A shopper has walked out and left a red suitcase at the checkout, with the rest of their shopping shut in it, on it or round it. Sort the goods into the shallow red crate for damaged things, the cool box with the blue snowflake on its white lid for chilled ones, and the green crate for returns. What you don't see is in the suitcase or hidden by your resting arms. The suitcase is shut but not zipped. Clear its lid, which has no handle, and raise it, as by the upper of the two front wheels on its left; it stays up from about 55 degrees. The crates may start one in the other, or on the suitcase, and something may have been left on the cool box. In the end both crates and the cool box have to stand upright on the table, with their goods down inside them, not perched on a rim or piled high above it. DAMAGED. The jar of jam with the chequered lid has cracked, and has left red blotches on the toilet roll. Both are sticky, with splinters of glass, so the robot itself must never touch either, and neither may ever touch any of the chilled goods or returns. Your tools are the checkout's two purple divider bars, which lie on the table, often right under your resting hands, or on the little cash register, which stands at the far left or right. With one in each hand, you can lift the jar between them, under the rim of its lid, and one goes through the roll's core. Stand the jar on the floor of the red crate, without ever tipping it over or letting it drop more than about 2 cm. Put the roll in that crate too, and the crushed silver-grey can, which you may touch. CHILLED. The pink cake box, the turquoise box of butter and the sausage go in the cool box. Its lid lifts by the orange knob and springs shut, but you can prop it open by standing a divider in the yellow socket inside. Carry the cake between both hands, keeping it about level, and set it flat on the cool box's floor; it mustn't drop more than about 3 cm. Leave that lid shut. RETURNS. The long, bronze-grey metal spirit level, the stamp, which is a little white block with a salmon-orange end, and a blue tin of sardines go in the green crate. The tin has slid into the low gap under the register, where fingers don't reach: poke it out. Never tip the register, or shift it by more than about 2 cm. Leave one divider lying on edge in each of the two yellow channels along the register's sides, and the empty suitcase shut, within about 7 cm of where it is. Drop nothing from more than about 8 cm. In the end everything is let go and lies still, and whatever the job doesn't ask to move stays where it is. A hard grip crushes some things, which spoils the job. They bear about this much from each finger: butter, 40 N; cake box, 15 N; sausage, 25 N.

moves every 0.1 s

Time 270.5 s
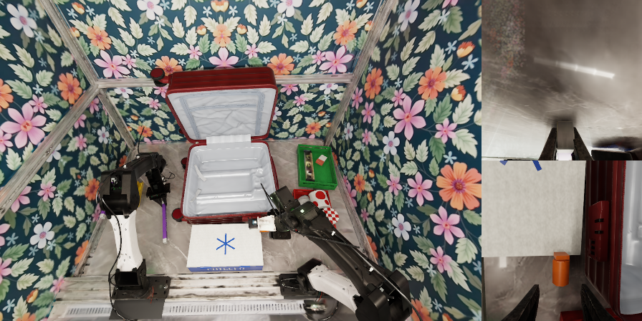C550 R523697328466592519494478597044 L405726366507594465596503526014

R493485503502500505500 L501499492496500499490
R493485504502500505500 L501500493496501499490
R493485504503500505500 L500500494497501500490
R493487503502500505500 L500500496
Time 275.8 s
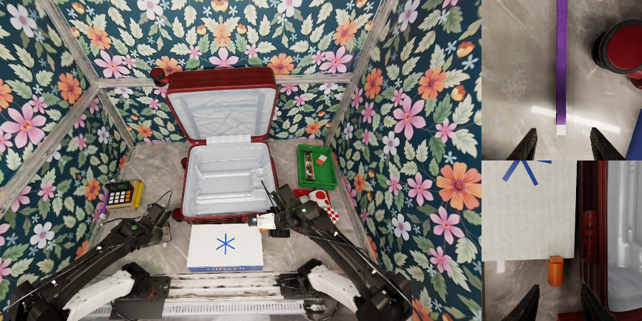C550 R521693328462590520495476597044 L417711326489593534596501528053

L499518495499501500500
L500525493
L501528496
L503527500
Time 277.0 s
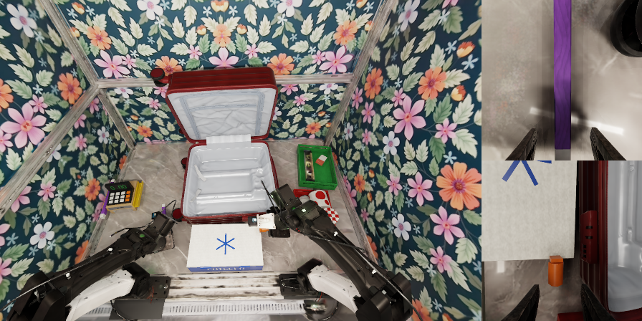C550 R521693328462590520495476597044 L417725324490593535596501527053

hold
hold
hold
hold
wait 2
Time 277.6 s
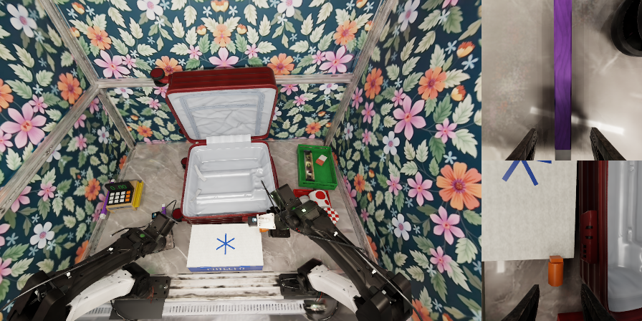C550 R521693328462590520495476597044 L417725324489593534596501527053

L501501499500501500460
L501500499500500500460
L501500500500500499467
L500500500500500499486
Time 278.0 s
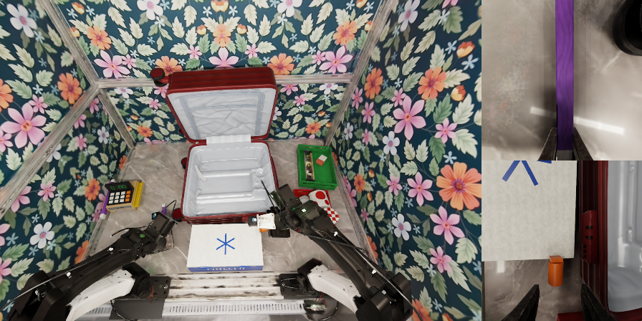C550 R521693328462590520495476597044 L416725324489593534596501527014

L500500500500500499487
L501500500500500499487
L501500500500500500487
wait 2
L500497500
L500495500
L500490500
L500485499
L491477503497502500490
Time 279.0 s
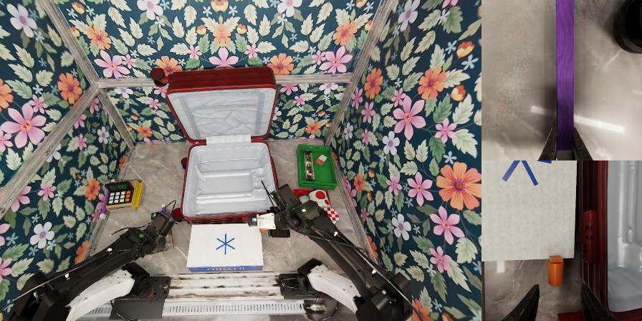C550 R521693328462590520495476597044 L416724324490594533596501527014

L483472508494504499490
L461466512494509497490
L448463511493517495490
L442460504500523496490
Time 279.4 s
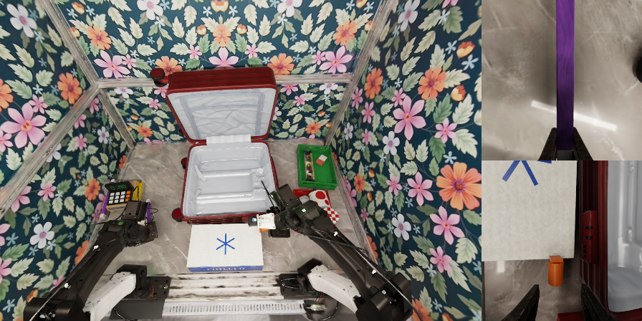C550 R521693328462590520495476597044 L399714327491595528594498535014

L449458500507530498490
L453461494512531502490
L451462492516527505490
L450468489517521508490
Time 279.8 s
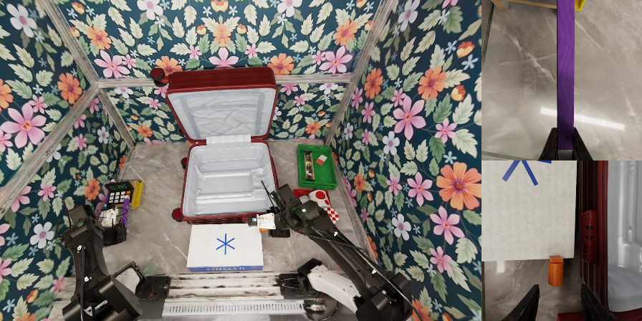C550 R521693328462590520495476597044 L378703323494593537597496526014

L450474487517516510490
L464483491513514509490
L475485496512512508490
L489485505509512507490
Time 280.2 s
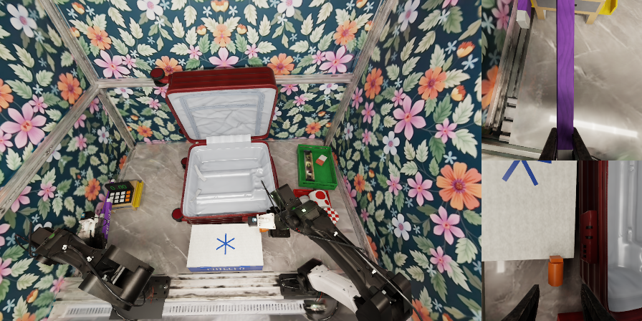C550 R521693328462590520495476597044 L367702316491589544597498523014

L495485508508510506490
L497486510507508505490
L498488509506505503490
L498489508505503502490
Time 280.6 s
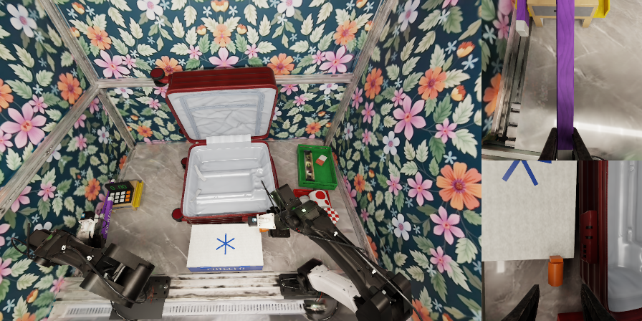C550 R521693328462590520495476597044 L366701317491588547599501516014

L497489508505503502490
L497490506504502502490
L499494504503501501490
L500498502
